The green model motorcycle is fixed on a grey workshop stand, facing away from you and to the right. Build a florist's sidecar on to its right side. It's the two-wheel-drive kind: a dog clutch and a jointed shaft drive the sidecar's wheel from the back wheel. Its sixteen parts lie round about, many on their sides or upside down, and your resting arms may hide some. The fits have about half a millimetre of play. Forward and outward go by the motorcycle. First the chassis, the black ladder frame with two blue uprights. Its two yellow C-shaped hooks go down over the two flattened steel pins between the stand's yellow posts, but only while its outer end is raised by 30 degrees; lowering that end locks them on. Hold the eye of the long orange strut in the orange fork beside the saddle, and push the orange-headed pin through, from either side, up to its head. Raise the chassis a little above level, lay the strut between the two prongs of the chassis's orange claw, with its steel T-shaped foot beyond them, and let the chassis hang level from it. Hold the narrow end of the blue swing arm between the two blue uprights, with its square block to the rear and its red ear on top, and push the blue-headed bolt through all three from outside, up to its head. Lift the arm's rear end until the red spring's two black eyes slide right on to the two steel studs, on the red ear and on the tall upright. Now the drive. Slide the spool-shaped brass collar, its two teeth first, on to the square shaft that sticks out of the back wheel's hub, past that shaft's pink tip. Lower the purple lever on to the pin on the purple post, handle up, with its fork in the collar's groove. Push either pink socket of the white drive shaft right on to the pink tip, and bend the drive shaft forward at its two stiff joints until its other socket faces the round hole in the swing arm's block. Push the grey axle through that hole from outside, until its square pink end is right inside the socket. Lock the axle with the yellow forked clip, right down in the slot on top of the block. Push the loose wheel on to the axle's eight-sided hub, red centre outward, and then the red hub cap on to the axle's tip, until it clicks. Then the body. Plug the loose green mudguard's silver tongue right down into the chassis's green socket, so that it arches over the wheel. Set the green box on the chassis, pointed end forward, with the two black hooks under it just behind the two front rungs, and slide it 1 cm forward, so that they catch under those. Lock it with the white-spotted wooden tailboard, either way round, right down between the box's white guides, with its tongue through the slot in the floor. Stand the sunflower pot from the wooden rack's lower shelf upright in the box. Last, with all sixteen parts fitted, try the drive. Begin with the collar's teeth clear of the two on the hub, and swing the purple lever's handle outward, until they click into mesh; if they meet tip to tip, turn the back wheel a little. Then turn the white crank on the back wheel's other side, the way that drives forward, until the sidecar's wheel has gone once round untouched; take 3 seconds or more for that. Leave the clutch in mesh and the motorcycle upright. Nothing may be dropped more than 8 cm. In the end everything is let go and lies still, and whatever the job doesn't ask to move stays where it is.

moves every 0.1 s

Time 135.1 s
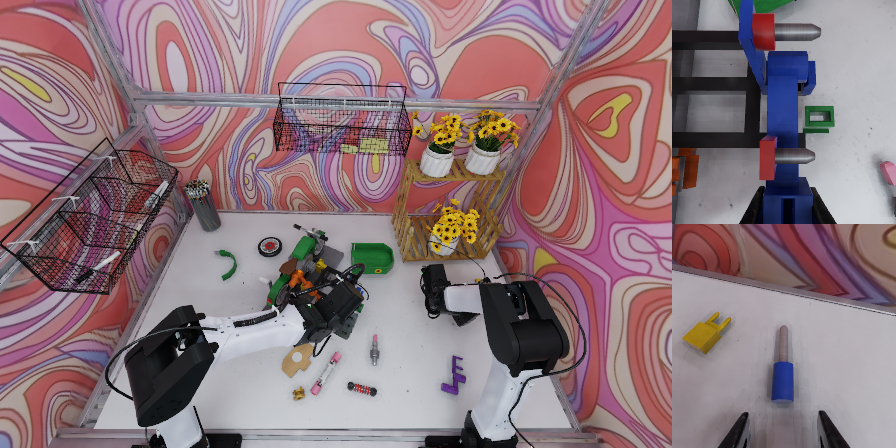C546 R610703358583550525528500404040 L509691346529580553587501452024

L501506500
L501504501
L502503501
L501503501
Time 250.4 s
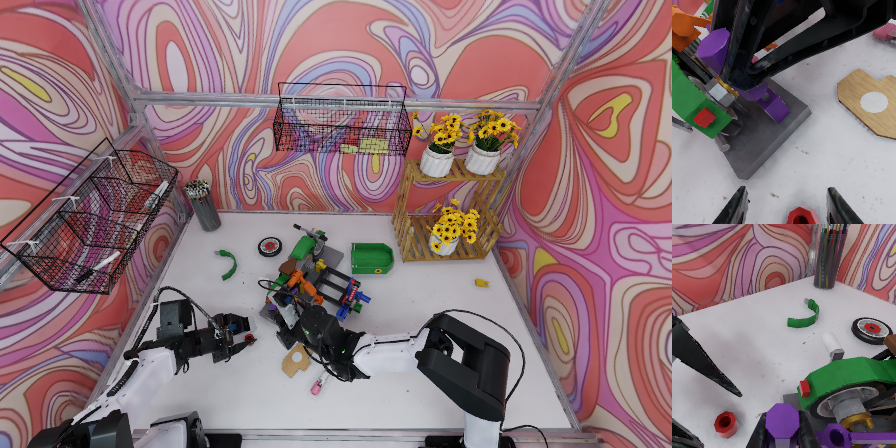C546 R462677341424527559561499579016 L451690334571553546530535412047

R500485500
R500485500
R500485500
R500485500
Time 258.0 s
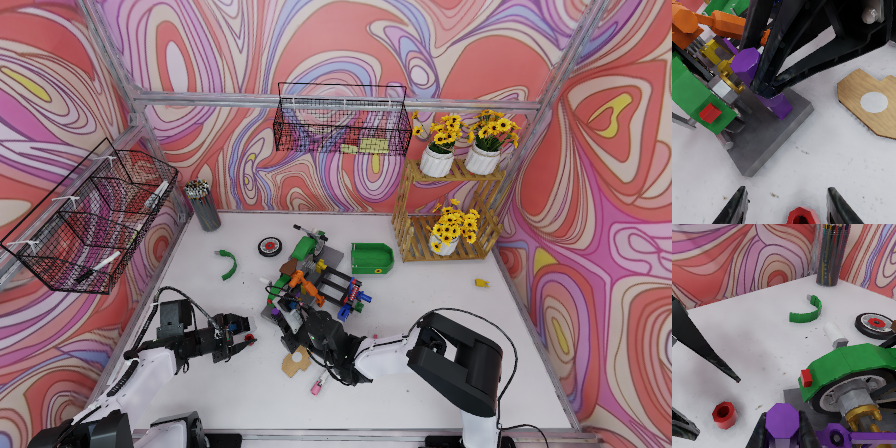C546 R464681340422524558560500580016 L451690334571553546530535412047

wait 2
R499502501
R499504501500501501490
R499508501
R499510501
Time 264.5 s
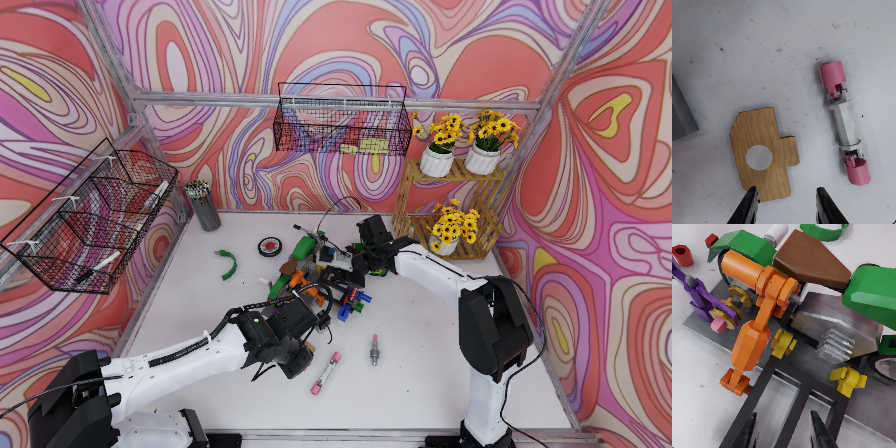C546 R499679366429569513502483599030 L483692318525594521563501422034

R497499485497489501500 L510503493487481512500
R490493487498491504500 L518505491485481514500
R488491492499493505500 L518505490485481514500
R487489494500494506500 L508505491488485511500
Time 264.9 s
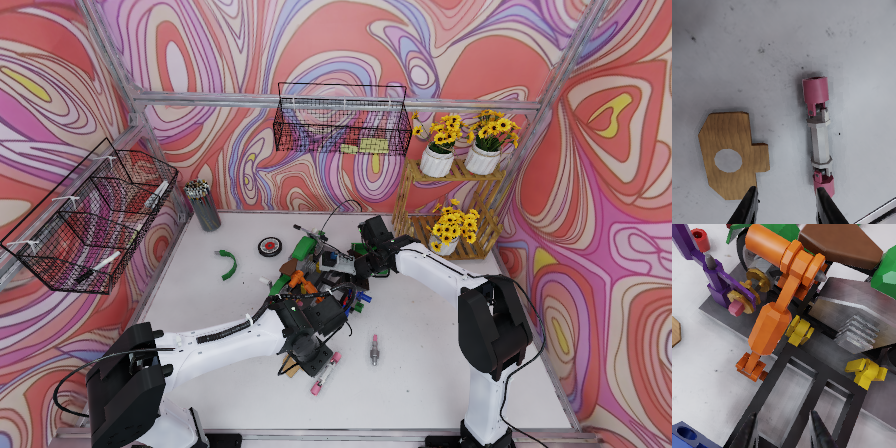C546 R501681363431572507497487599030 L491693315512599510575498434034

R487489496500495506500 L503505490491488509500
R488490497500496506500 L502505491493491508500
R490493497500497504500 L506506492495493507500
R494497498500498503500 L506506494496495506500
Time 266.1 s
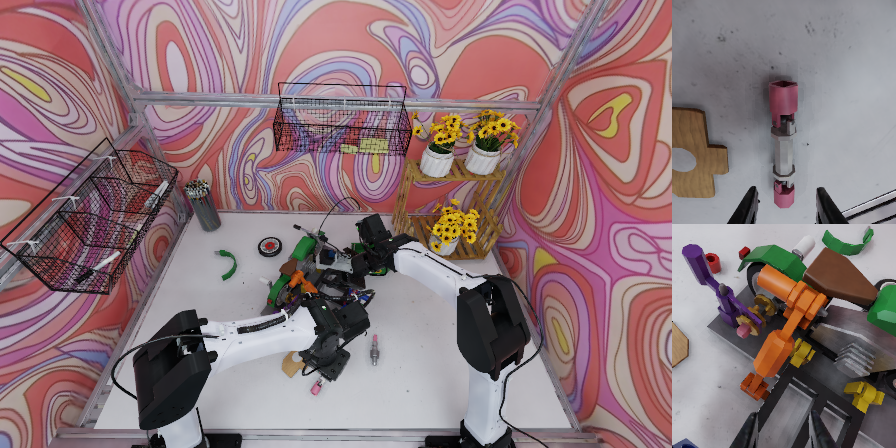C546 R497678363426567504493486599030 L498696311504600500582496443034

R501502500 L497501499500499504500
R502502500 L497502499500499504500
R502502500 L497502500500499504500
R501502500 L497501501
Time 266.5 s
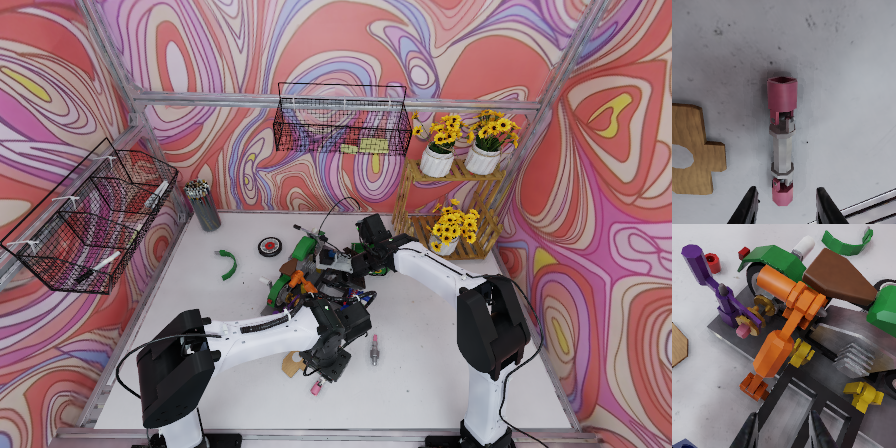C546 R497678363426567504493486599030 L498697311502600499583497444034

R502502500 L497500502
R502502500 L498500501
R501502500 L498500501
R501502500
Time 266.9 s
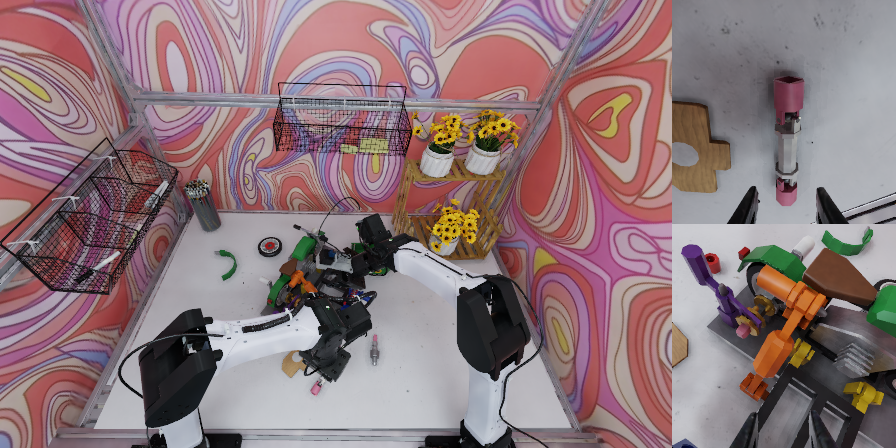C546 R497678363426567504493486599030 L497697311500600499583499444034

R501502500
R501502500
R501502500
R501502500 L503507501501500498500
L506513503501500497500
L506514502501500497500
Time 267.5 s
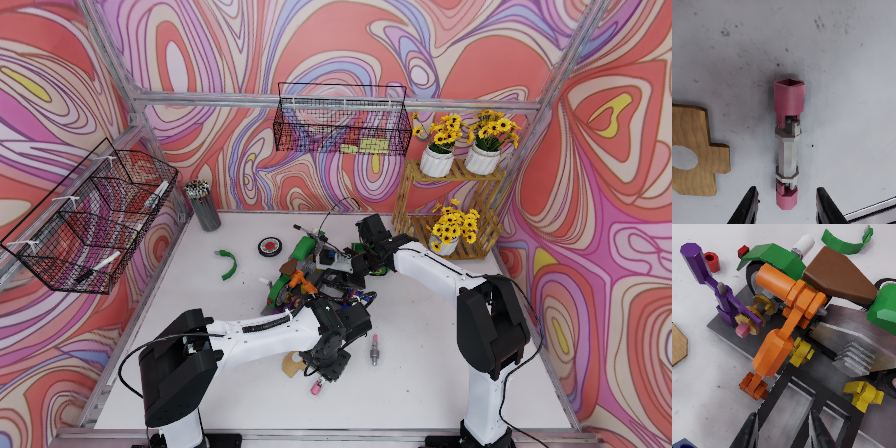C546 R497678363426568505493486599030 L497698311501600500583499444034

L505517502
L503518501
L502518500
L502517500
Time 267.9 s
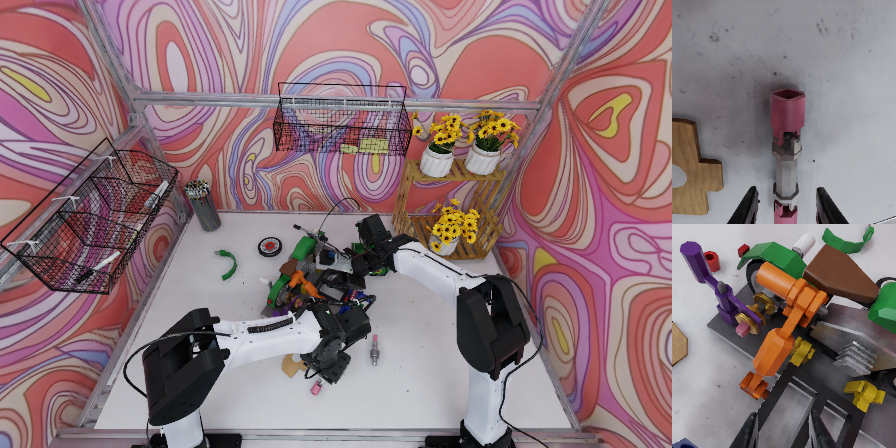C546 R497678363427568504493486599030 L498702312502600501583499444034

L501515499500501500500
L499514498499501501500
L497514498
L497513498
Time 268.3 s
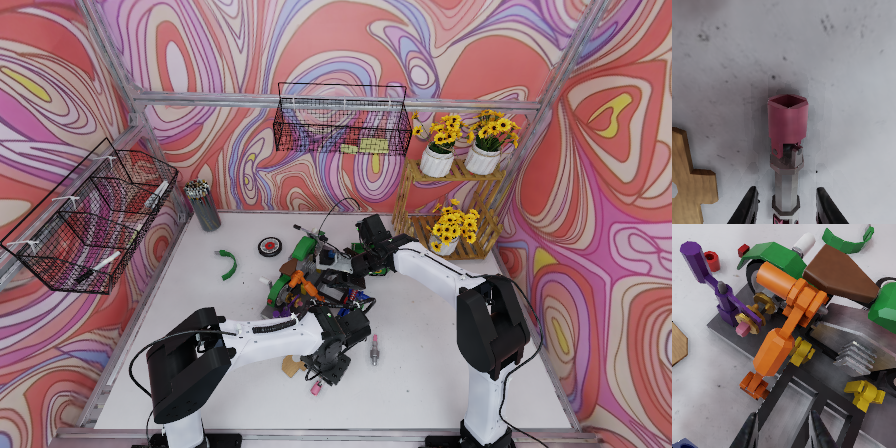C546 R497678363427568504493486599030 L497704311501600500583499444034

L497510498
L498508499
L499506499
L499506499
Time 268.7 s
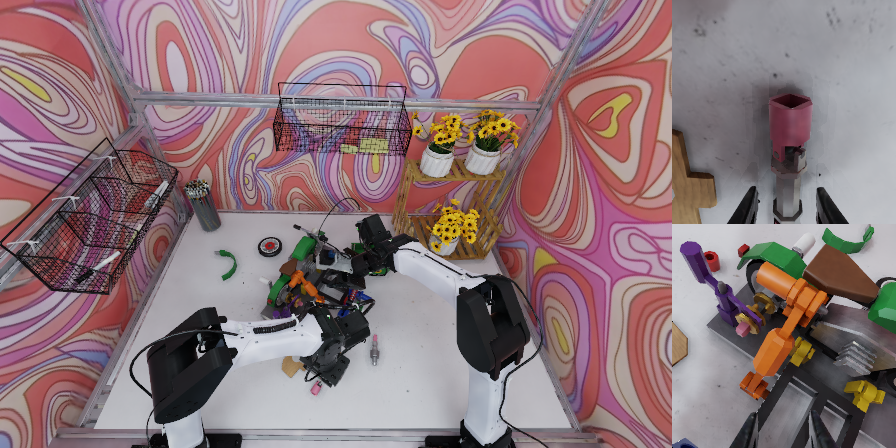C546 R497678363427568504493486599030 L497705311501600500583499444034

L499506499
L499506499
L499505499
L500503499
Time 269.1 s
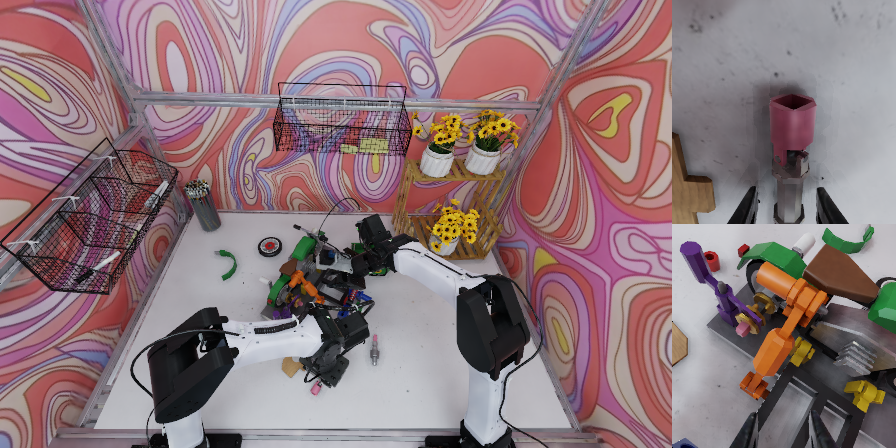C546 R497678363427568504493486599030 L497706311501600500583499444034

hold
hold
hold
L500501499499500501466
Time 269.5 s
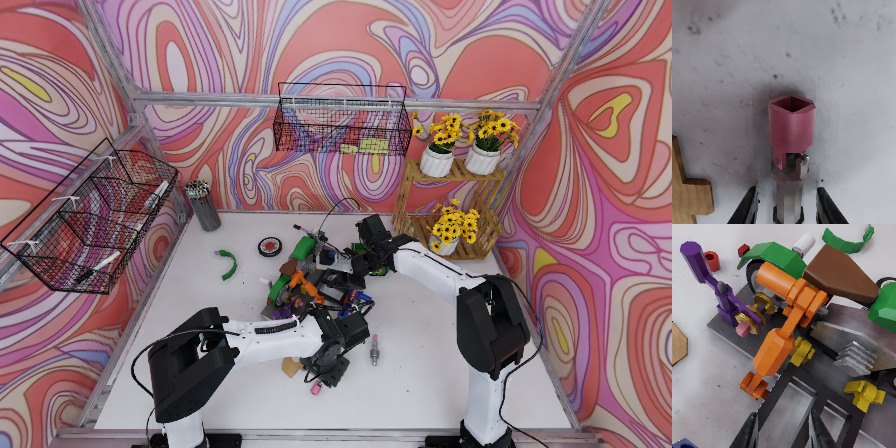C546 R497678363427568504493486599030 L497706311501600500583499444024

L500501499499500501466
L500500499499500501487
L500500500500500500488
L500500500500500500488
hold
L497490499499500502490
L494480497499501503490
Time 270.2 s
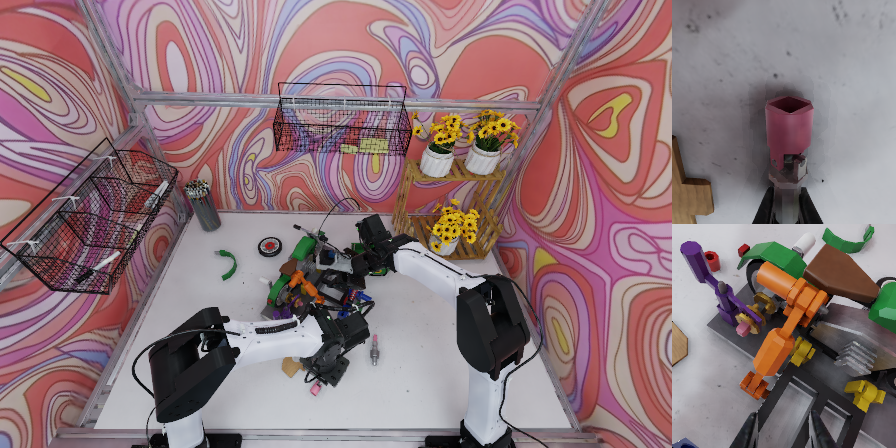C546 R498678363427568504493486599030 L497706311500600499583500444013

L498475500501502501490
L502473503503503499490
L503474506508508499490
L502473508511512500490
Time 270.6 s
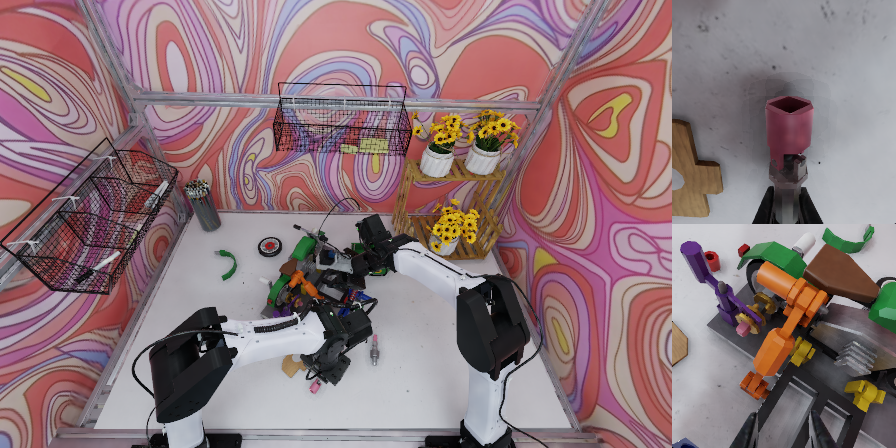C546 R498678363427568504493486599030 L497703311498600500581502441013

L501472512515517500490
L501470515518520500490
L501470519520521501490
L501471521521522501490
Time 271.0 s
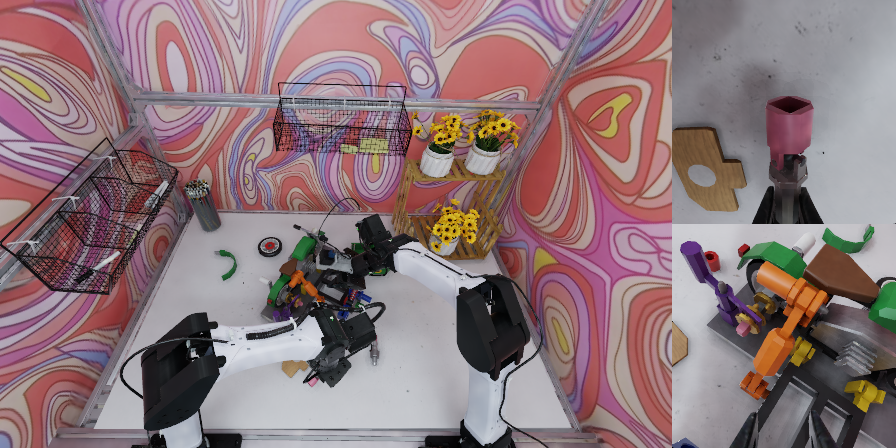C546 R498678363427568504493486599030 L497698313496599513568512427014

L501473523521522501490
L501475525521522501490
L501477525521522501490
L501479525521523501490
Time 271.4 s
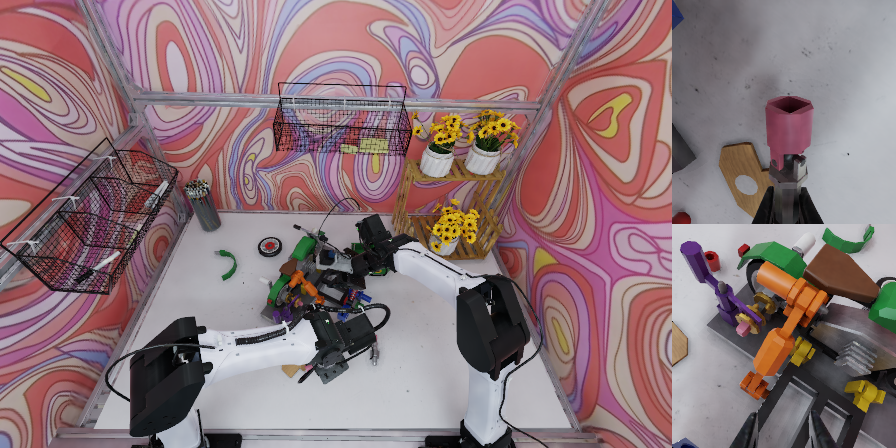C546 R498678363427568504493486599030 L496695318497596529549526417014

L502479525522523501490
L504478526522523500490
L506478527522522499490
L507478527522522499490
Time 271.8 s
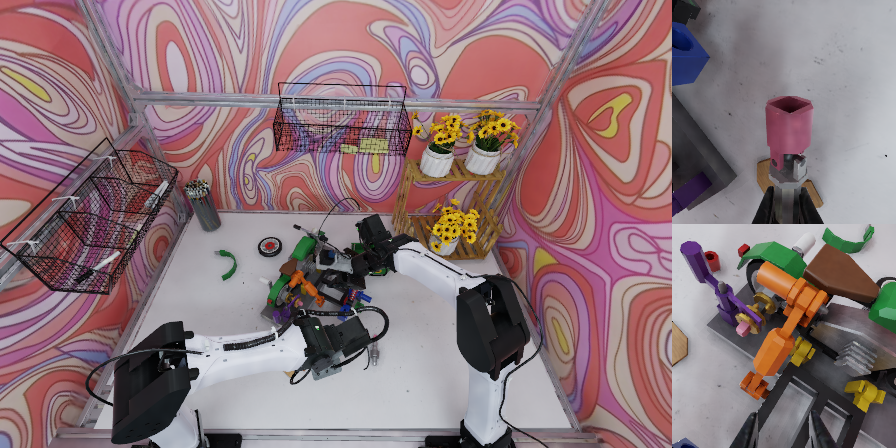C546 R498678363427568504493486599030 L495694323502591542528540413014

L507478527521520498490
L507478526521520498490
L507477527520518497490
L507477528520517497490
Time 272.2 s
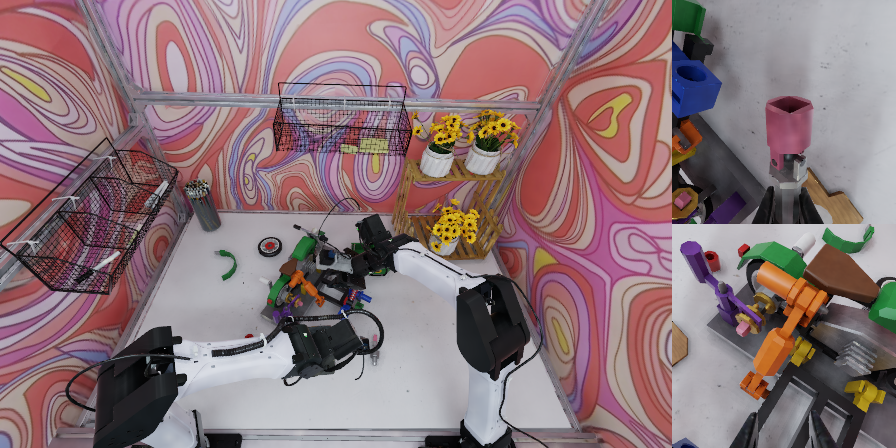C546 R498678363427568504493486599030 L495693327510585552507552415014

L507477528520516496490
L507477526519516496490
L507477525519515496490
L508476525518514495490
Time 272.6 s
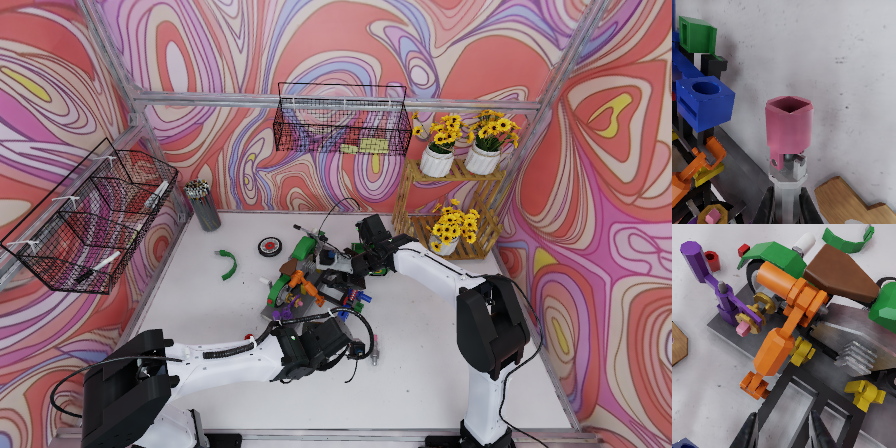C546 R498678363427568504493486599030 L495694332517579559491561421014

L508475524518513494490
L508476523517513494490
L510474521517513493490
L513473520516514492490
